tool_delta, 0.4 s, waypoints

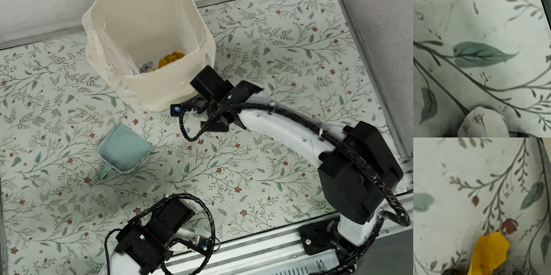R 6 722 218, -27 95 15, 0 -15 99, 37. L -96 726 -91, 6 100 -2, -23 0 -97, 46. Camera 741, 1 98 21, 100 -1 0

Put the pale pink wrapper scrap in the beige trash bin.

R495497500501497501490 L500503503500500500489
